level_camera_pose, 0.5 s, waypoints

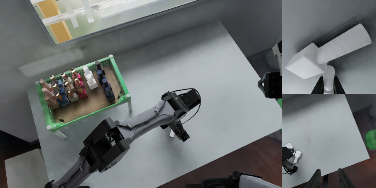R 366 558 270, -4 88 48, 100 2 4, 32. L 101 858 260, -3 98 20, -80 9 -59, 17. Camera 878, 0 92 39, 100 0 0
R591639317496588548600502504032 L525714315497598520420509441017

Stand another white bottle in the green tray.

L524702313500598521422513438001
